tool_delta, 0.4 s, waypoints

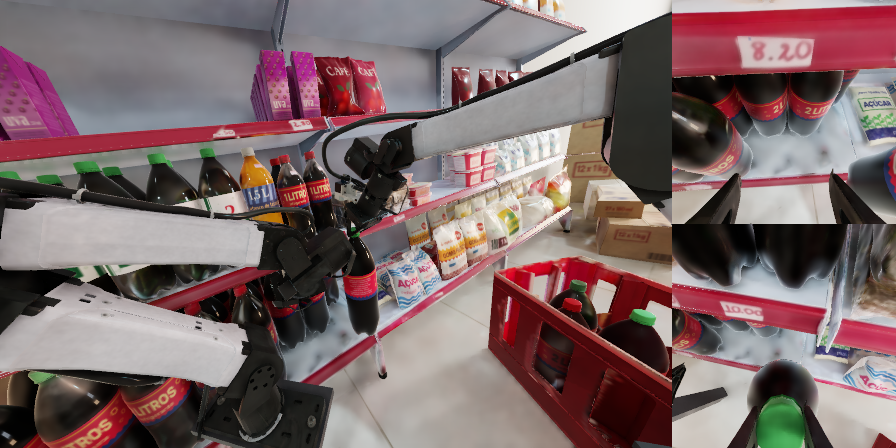R 18 181 480, -44 76 47, 77 4 64, 28. L -147 270 395, -34 58 74, 91 0 42, 61. Camera 590, -5 30 95, 98 18 0

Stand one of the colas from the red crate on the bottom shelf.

R494511520492501501472 L500500500500500500499
